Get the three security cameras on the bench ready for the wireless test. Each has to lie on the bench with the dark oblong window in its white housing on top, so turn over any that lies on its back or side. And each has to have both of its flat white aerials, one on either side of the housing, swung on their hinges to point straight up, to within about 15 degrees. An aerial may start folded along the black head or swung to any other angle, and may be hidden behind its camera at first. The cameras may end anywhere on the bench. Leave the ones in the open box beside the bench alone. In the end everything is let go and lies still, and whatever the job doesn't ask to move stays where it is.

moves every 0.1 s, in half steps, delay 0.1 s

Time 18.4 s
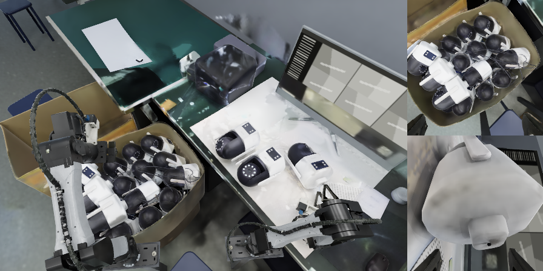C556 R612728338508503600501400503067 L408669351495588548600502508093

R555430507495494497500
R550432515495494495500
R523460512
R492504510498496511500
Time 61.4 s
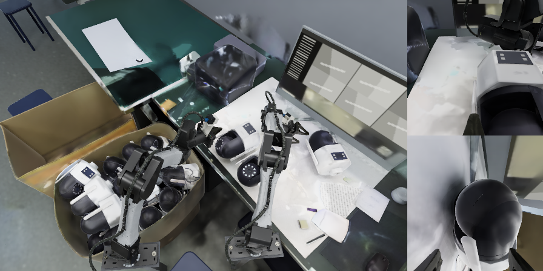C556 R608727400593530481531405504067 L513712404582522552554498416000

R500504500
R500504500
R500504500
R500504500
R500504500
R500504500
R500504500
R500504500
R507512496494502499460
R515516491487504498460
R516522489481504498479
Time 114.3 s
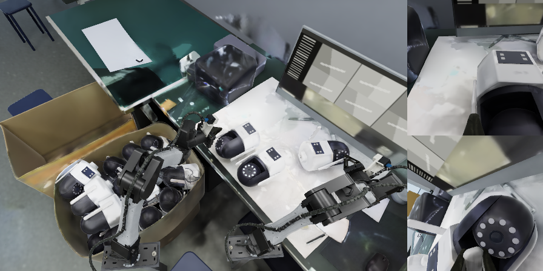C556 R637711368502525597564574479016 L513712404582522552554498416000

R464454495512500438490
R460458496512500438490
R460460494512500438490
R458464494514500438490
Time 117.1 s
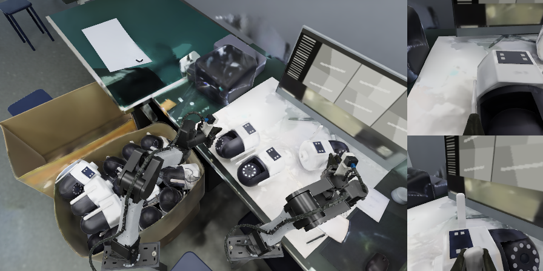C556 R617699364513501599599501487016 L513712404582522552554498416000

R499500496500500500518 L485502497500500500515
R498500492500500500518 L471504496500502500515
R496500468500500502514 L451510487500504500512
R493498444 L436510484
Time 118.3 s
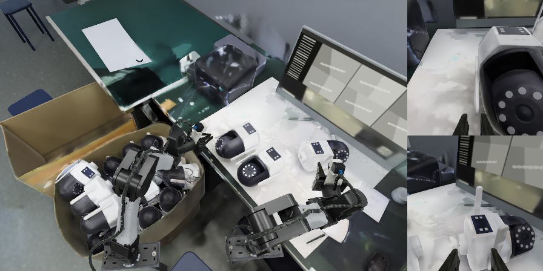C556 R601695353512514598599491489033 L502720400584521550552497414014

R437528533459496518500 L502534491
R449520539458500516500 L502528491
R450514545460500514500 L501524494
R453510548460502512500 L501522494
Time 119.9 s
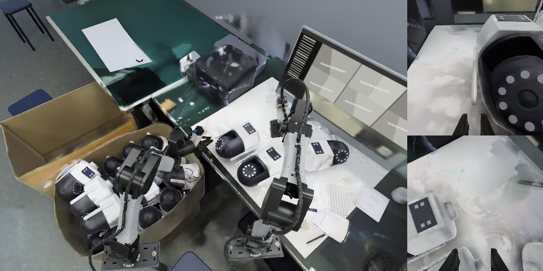C556 R565692395499577564599494508033 L502725399584522549551497414014

R453536530447506511500
R462532522455506509500
R456544513453506509500
R459548498451506510500
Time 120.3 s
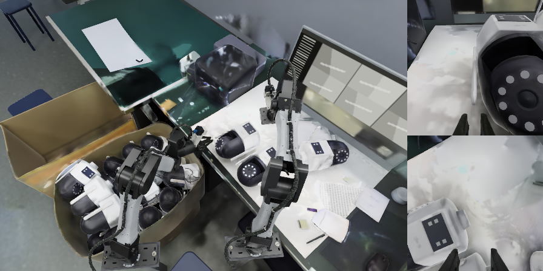C556 R558693404498585552599495511033 L502725399584522549551497414014

R465542501457506509500
R462546493461506508500
R468548482465506507500
R473542485471508508500
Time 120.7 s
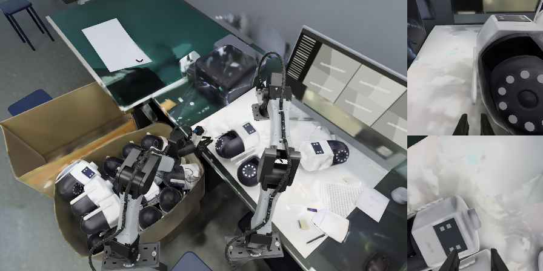C556 R551697407497593537599498513033 L502725399584522549551497414014

R479538488475508507500
R486534491479508506500
R488532492481506506500
R486530493483506505500
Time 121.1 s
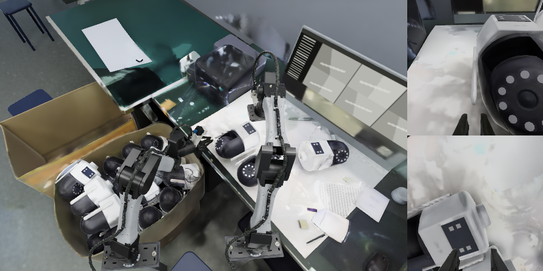C556 R548699407497595530599499514033 L502725399584522549551497414014

R485532495483506507500
R483532495483506507500
R485532497485506507500
R491528494487506507500
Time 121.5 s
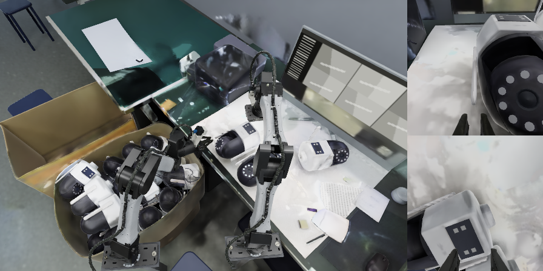C556 R546701407497596527599500514033 L502725399584522549551497414014

R496524493487506507500
R499522494489508506500
R499522494489508506500
R499522494489508506500
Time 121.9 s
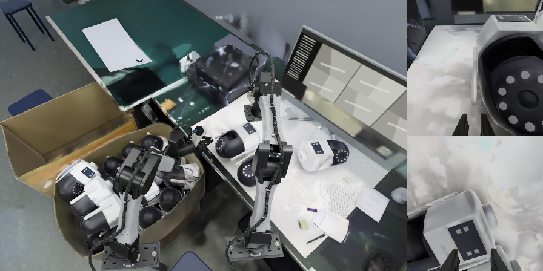C556 R545701407496597525599500514033 L502725399584522549551497414014

R499520494491506504500
R499512496495504503500
R499504496
hold
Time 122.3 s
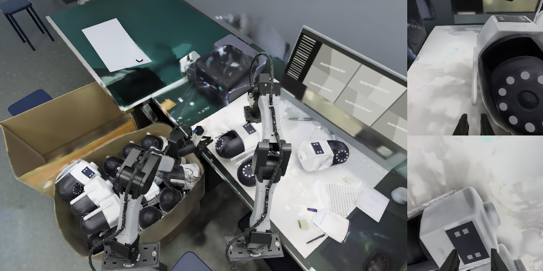C556 R545704406496598521599502511033 L502725399584522549551497414014

hold
hold
R500512500494498501493 L503502504
R500526500488498500493 L507502507
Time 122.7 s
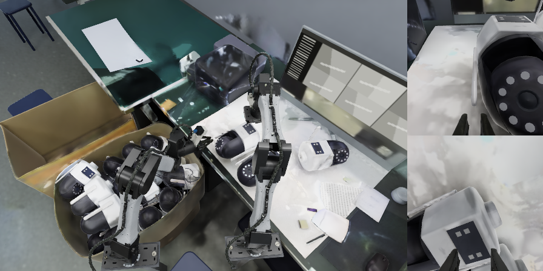C556 R544704406495598521599502511032 L502725399584522549551497414014

R500534500490498500486 L512502510
R500538498492498500486 L514506509
R501534496496498501487 L518508509
R502526502500498500490 L518510507
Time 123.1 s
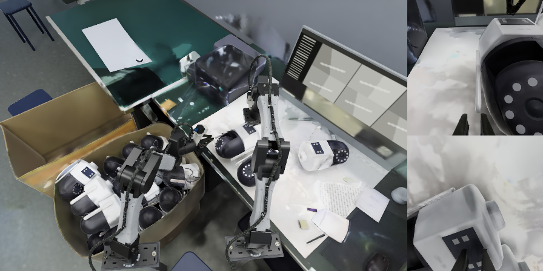C556 R544709406495599515599504511013 L504724401585521549551498414014

R501512506504498499492 L513510505
R499512504504498499495 L511510506
R498516502 L512510508
R498518502 L511510506
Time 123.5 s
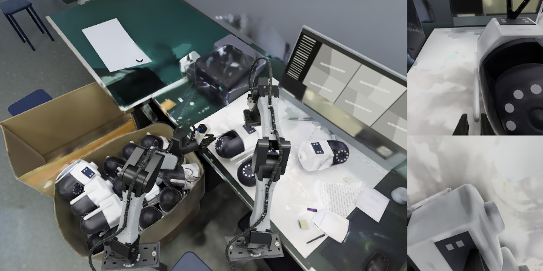C556 R545711406495599516599504510000 L506725402585521549550498413014

R498520502 L513510505
R498522502 L513508505
R498524502 L509508504
R498524502 L504508501
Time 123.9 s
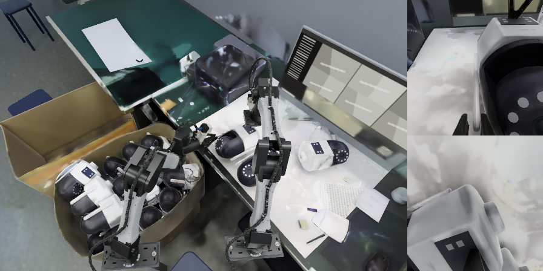C556 R545711406495598518599503510000 L508726403585521549550499413014

R498522502 L500508500
R498522502 L500508500
R498524502 L500508500
R498522502 L500508500
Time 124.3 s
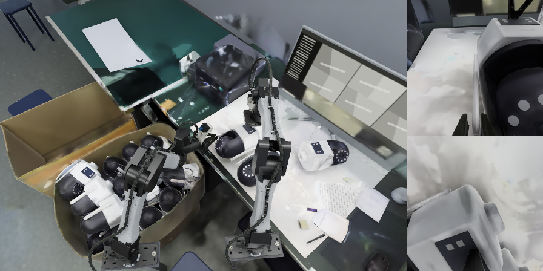C556 R545711406495598518599503510000 L508726403585521549550499413014

R498522502 L500506500
R498522502 L502506500
R498522502
R498522502
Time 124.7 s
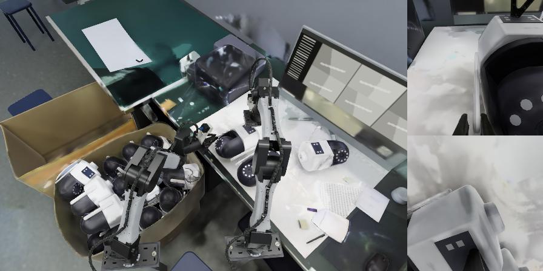C556 R545711406495598518599503510000 L508726404584522549551498414014

R498522502
R498522502
R498522502
R498522502 L500498500502502500492
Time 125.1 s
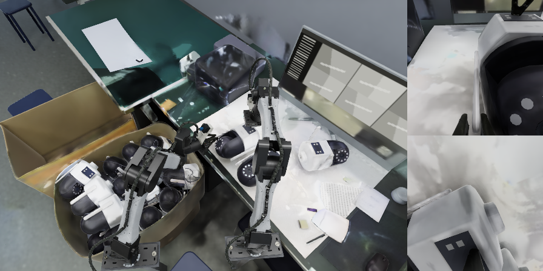C556 R545711406495598518599503510000 L508727404584522549551497414014

R498522502 L500498500502502500492
R498522502
R498522500 L498498502
R498522500
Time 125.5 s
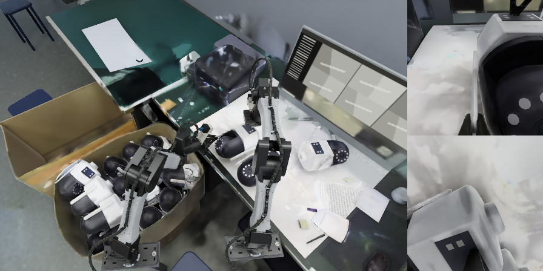C556 R545711406495598518599503510000 L508727403584522549551497414006

R498522502
R500522500 L500484502
R500522500 L502472502502500498500
R498522500 L509448502505500495500
R498522500 L511424506507500493500
R500522500 L520402510508500490500
R500522500 L529382515510500488500
R499524496494498499500 L541364520515500483500
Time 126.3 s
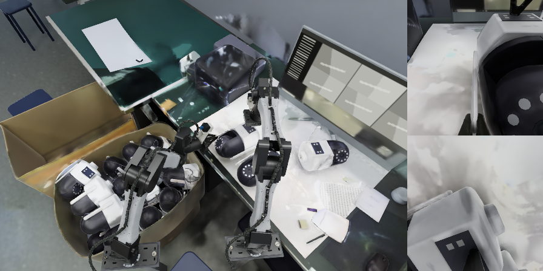C556 R545711407495598520599503510000 L508726404584524548551495414006

R498524492492498500500 L552348526520500480500
R497524486488498500500 L548356517522500479500
R495524483486498501500 L560356515522502479500
R495524483486498501500 L567364511520504480500
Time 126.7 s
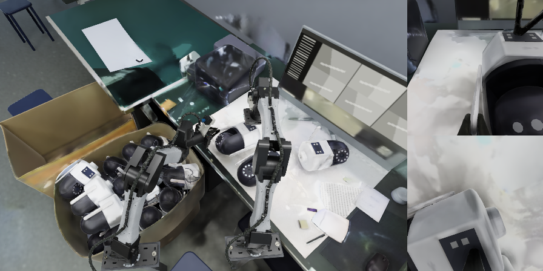C556 R546711409496597523599502510000 L511720409583522550553495415007

R494524481486498501500 L564372506520506480500
R496524480486498501500 L574382504518506478500
R496524482488498500500 L576410503513506481500
R498522488490498500500 L562432502509504486500
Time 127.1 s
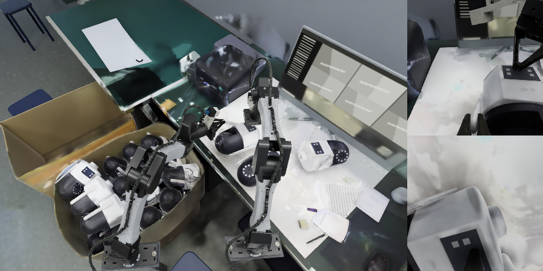C556 R545711408495598521599503510000 L517707413585514551552498415008

R498522492492498500500 L558450507505502487500
R498522492492498502500 L551466510504502489500
R497520495492498502500 L554466514504502489500
R497522495492498502500 L540476506500500492500
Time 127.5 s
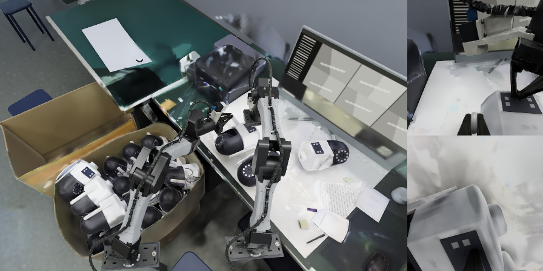C556 R545711407495598520599503510000 L525700415587507550550499413008

R497520495492498502500 L533484504499498494500
R497520496494498501500 L529488504501498494500
R497520496494498501500 L532488506501498494500
R497520496494498501500 L530490506501498494500
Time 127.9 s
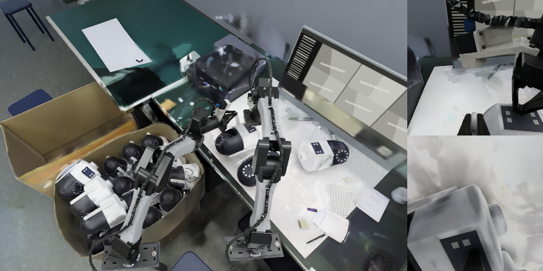C556 R545711407495598520599503510000 L529699417587505549549499413007

R497520495494498501500 L527492505
R497520495492498502500 L527494505
R497522495492498502500 L525496505
R497520495492498502500 L521496504499496496500
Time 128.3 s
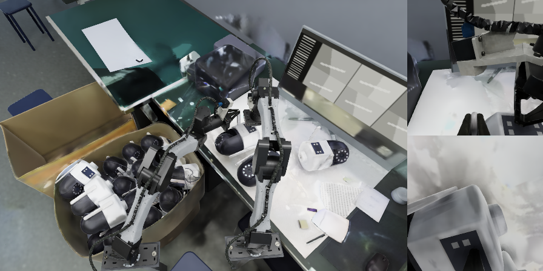C556 R545711407495598520599503510000 L532698418587503549549499413007

R497520496494498501500 L517496503
R497520496494498501500 L512496500
R497520496494498501500 L510498498
R497520495494498501500 L508498498
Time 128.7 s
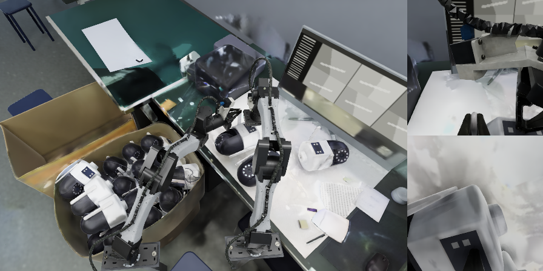C556 R545711407495598520599503510000 L534698419587502549549499413007

R497520495492498502500 L508498498
R497522495492498502500 L508498498
R497520495492498502500 L508498498
R497520496494498501500 L508498498
R497520496494498501500 L506498499
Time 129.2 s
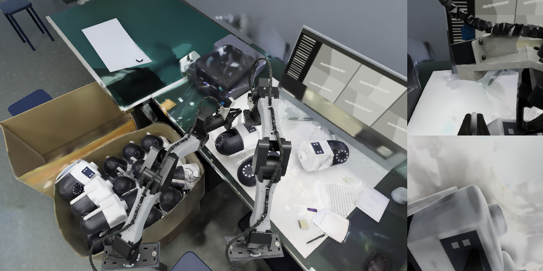C556 R545711407495598520599503510000 L534698419587502550550498413007

R497520496494498501500 L505498497
R497520495494498501500 L504498497
R497520495492498502500 L504498497
R497522495492498502500 L504498497
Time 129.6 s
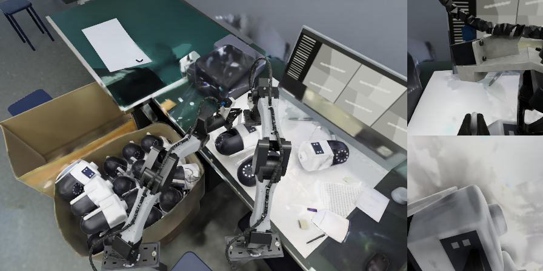C556 R545711407495598520599503510000 L535698419586502551551498414007

R497520495494498501500 L502498498
R497520496494498501500 L502498498
R497520496494498501500 L501498496
R497520495492498502500
R497522495492498502500 L502498498
R497520495494498501500
R497520496494498501500
R497520496494498501500 L497498496500502500507
R497520495492498502500 L495500495500502500507
R497522495492498502500 L475500485500502500506
R497520495494498501500 L450502475
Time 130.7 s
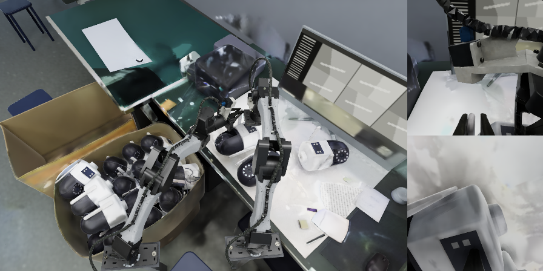C556 R545711407495598520599503510000 L535698419586501551551497414014

R497520496494498501500 L440506455499502506500
R497520496494498501500 L437498441500504508500
R497522495492498502500 L439482431505506507500
R497520495492498502500 L437464429511504506500
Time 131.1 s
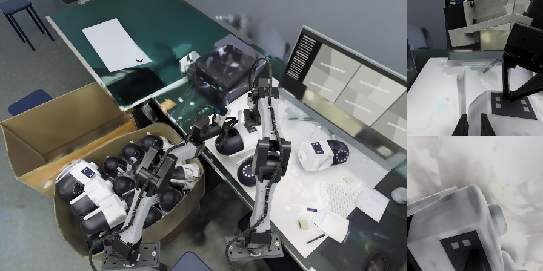C556 R545711407495598520599503510000 L529706411587508550550492414014

R497520495494498501500 L437458429513504505500
R497520496494498501500 L441462428513502505500
R497520496494498501500 L445472427513502505500
R497520495492498502500 L447480427514502507500
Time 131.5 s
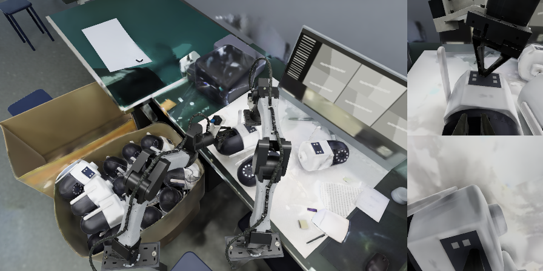C556 R545711407495598520599503510000 L522706398587511547548491413014

R497520495492498502500 L451492426512502508500
R497520495494498501500 L458496423512504508500
R497520496494498501500 L462498424512504508500
R497520496494498501500 L467512429512504510500
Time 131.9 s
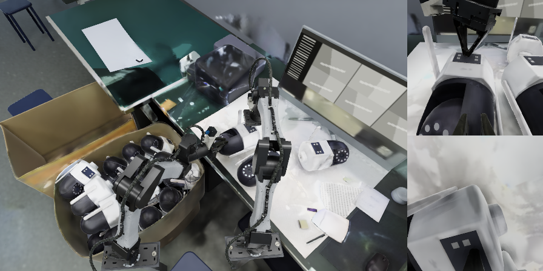C556 R545711407495598520599503510000 L517710385588515545547491412014

R497520495492498502500 L471522438512502510500
R497520495492498502500 L474526450512502510500
R497520495494498501500 L482526473512500508500
R497520496494498501500 L488520492512498508500
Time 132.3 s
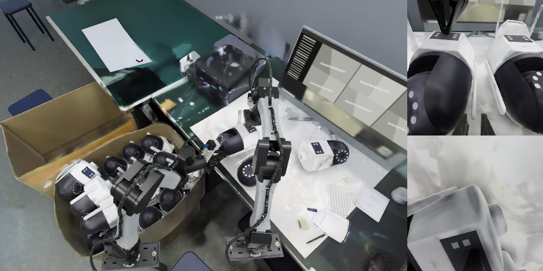C556 R545711407495598520599503510000 L516717374589519541544491410014

R497520496494498501500 L491520504511498506500
R497520495492498502500 L489534506508498509500
R497522495492498502500 L487534507506498509500
R497520495494498501500 L487526509506498509500
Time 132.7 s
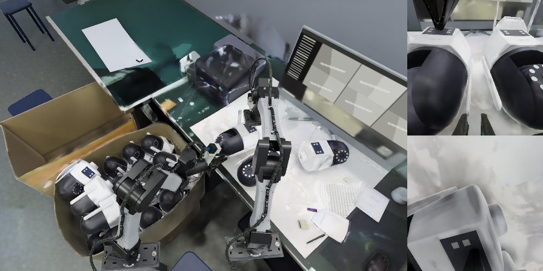C556 R545711407495598520599503510000 L517720373589519541543493410014

R497520496494498501500 L490518510508498509500
R497520496494498501500 L490518510507498507500
R497520495492498502500 L492518512507498507500
R497520495492498502500 L492518512507498507500
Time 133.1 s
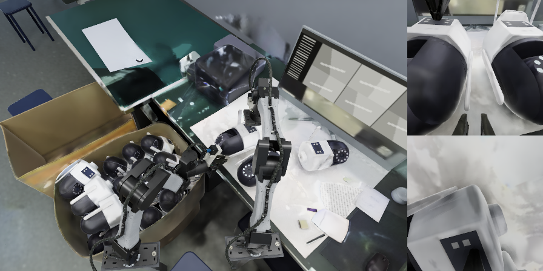C556 R545711407495598520599503510000 L517723373589521541543493410014

R497520495494498501500 L490514512507498507500
R497520496494498501500 L488506513509498506500
R497520496494498501500 L486502513509496506500
R497520495492498502500 L486500511509496506500
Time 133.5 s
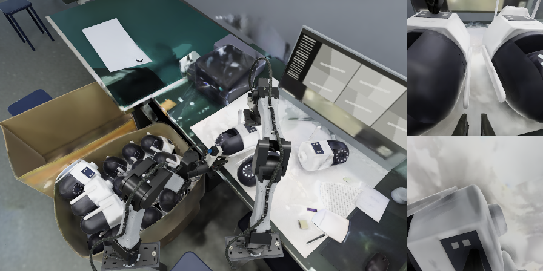C556 R545711407495598520599503510000 L518725373589522540543493410014

R497520495492498502500 L486502511509496504500
R497520495494498501500 L486502511509498504500
R497520496494498501500 L485502509507498505500
R497520496494498501500 L489504506
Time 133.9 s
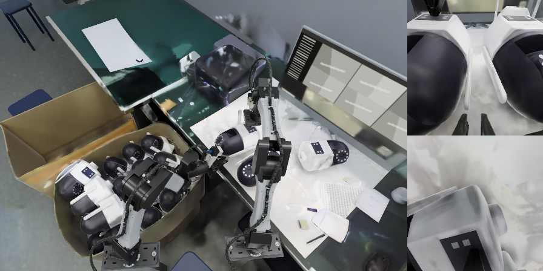C556 R545711407495598520599503510000 L518725373589521541543496410014

R497520495492498502500 L491504504
R497520495492498502500 L491504504
R497520495494498501500 L494504501
R497520496494498501500 L496504499
